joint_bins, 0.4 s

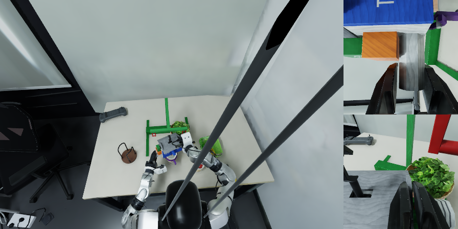R joints -70 -43 36 -9 92 39 -45, 398 -21 227, 87 37 -32, 39 -92 -3, 5. L joints -10 36 -15 -33 58 20 -23, 341 124 157, 97 -23 -9, -10 -3 -99, 24. Camera -59 41 1023, 62 -3 -78, -6 -100 -1

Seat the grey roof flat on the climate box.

134 128 131 126 122 123 130 0 128 129 129 129 127 127 129 0
